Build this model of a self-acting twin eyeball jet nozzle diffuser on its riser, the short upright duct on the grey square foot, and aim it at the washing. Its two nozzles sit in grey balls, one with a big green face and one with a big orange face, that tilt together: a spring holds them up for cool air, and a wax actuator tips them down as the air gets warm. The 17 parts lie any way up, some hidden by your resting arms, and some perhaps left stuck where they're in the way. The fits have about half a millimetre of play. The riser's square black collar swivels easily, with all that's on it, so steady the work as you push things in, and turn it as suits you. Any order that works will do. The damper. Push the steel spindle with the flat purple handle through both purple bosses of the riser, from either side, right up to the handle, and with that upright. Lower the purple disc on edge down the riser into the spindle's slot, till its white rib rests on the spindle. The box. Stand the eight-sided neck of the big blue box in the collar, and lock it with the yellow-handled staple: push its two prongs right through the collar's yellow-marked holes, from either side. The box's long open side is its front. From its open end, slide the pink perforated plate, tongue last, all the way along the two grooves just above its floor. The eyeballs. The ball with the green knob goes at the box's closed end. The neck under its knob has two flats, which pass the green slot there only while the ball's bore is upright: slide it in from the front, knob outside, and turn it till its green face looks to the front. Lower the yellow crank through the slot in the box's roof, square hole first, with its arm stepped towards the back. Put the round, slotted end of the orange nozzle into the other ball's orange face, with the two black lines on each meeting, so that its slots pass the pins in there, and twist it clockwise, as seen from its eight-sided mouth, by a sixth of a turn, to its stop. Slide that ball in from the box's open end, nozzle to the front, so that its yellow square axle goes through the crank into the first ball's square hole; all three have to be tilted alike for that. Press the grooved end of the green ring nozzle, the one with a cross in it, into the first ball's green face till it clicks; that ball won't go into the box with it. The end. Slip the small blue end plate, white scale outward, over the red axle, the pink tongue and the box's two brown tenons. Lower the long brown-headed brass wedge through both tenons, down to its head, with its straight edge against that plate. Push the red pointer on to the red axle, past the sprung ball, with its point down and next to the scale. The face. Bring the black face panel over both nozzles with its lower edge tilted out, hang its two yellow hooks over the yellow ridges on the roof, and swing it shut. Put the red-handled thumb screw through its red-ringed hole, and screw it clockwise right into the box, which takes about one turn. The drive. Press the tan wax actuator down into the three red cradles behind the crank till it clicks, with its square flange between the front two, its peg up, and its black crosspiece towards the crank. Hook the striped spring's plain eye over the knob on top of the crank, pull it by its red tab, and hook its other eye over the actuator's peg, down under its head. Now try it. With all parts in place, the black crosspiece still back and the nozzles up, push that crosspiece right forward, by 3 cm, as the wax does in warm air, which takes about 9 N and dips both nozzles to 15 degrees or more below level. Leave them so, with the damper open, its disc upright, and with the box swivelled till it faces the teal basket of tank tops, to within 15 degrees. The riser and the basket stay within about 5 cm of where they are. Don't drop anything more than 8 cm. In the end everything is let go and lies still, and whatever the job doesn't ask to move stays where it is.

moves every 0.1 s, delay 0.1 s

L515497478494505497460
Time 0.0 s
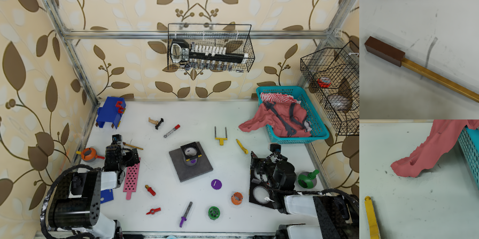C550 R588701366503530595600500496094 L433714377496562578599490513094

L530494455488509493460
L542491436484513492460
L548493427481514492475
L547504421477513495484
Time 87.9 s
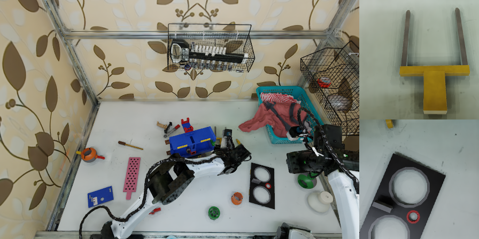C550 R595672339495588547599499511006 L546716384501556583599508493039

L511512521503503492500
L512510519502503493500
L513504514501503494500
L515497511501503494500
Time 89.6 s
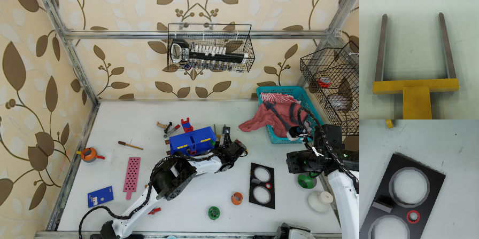C550 R595672339495588547599499511006 L550721393508553585600500490039

L498502499
L497502499
L498502499
L498502499
hold
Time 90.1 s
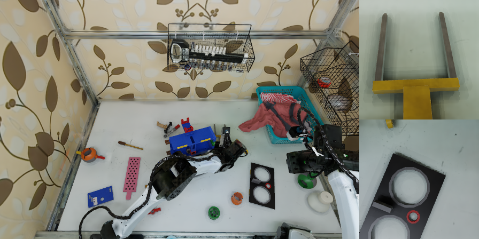C550 R595672339495588547599499511006 L550721393508553585600500490039

hold
L499500500499499501461
L499500500500499500461
L499500500500499500484
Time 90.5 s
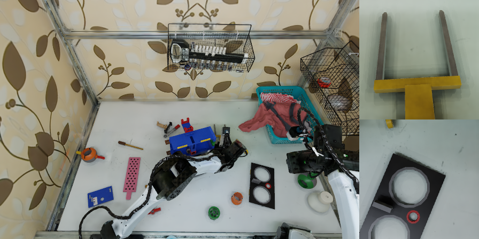C550 R595672339495588547599499511006 L549721393508553584600500490017

L499499500500499500484
L499499500500500500484
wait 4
L499491500
L500483500
L501470492500501501490
L503457485500503502490
L511451461499508504490
L519448441500513504490
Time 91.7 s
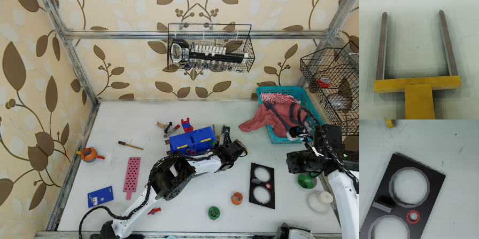C550 R595672339495588547599499511006 L548719391506555583599503490017

L527450424500517505490
L529454418500518505490
L512460422497509504490
L493466427494500504490
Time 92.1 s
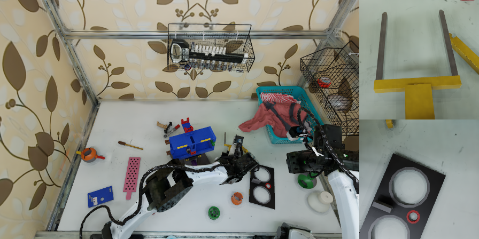C550 R595672339495588547599499511006 L556709367517558580596509473017

L466473436493484501490
L444478443493471499490
L429481448499463497490
L423481451505460496490
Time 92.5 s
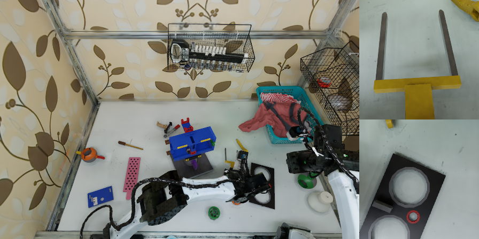C550 R595672339495588547599499511006 L550705345507566575598511482017

L422478452515462494490
L421476452521465493490
L434476476520475494490
L449475502517483495490
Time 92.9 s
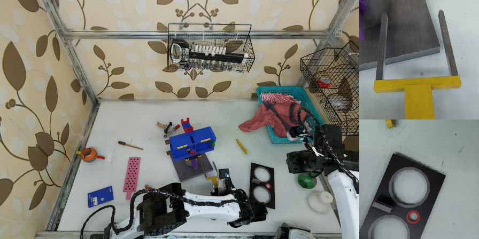C550 R595672339495588547599499511006 L531705329483560578598508516017

L465474516513489496490
L464476519509491502490
L466480516506493507490
L478484509504496506490
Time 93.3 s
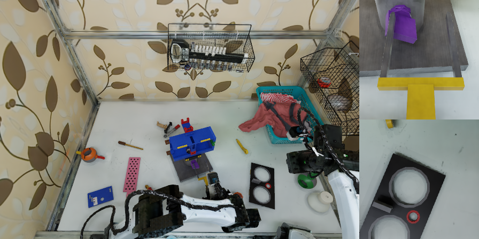C550 R595672339495588547599499511006 L522703331476553581596499529017

L490483502504500503490
L493483500504501502490
L494483500504501502490
L494483500504501502490
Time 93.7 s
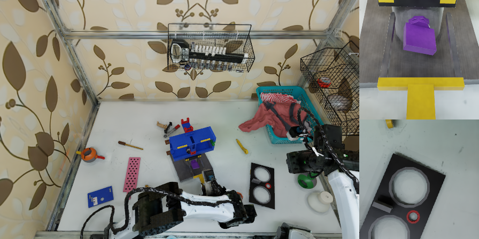C550 R595672339495588547599499511006 L520703332474553581595500530017

L495485500503501502490
L497489499
L498491500502501501490
L499491500
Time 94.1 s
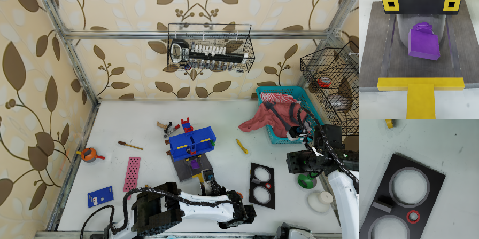C550 R595672339495588547599499511006 L519701332473552581595502530017

L499492501
L500494502
L500497502
L501498503
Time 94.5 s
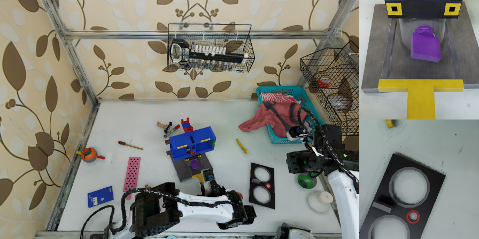C550 R595672339495588547599499511006 L519700331474552582595501530017

L501498503
L501498503
L501498502
L501498502
L501498501
L501498501
L501499501
L501499502
L501499501
L501499501
L501499501
L502499498
L503500494
L504499492502501501490
L504500491503501501490
L505500493506500503490
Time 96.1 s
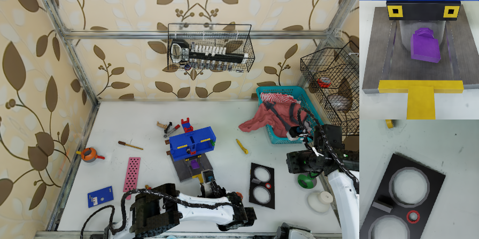C550 R595672339495588547599499511006 L520697330476546585596499528017

L503506495505498504490
L500516495500497505490
L496526493495496506490
L495530491491496505490
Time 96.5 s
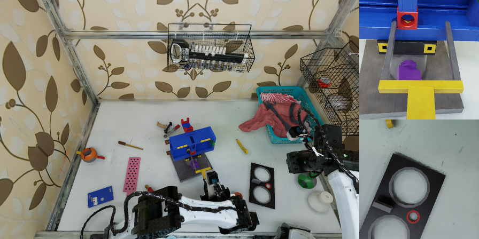C550 R595672339495588547599499511006 L522691331478535591597495525017

L495530491490496504490
L496532490489496504490
L495532490488496504490
L495531490488495504490
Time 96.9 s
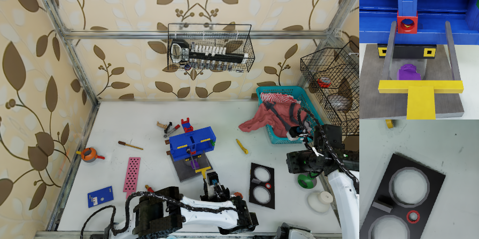C550 R595672339495588547599499511006 L522692331478533592597496525017

L495526491488495502490
L495520492489495501490
L495513493491496499490
L497508495493497499490
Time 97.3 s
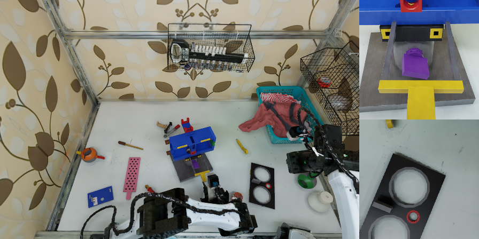C550 R595672339495588547599499511006 L521696330475537590596500527017

L498506496495498499490
L499504497497498499490
L500501498
hold
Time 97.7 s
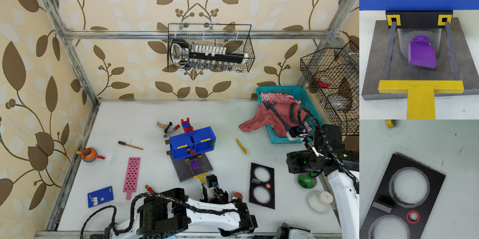C550 R595672339495588547599499511006 L520698329473541587596501529017

hold
hold
hold
L497500503
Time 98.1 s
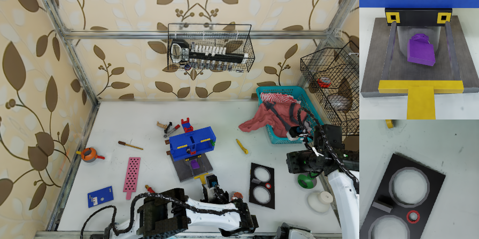C550 R595672339495588547599499511006 L521698329473542587596500529017

L496500506503500501490
L496500505503500501490
L496500504503501501490
L497500504503501501490
L498500504
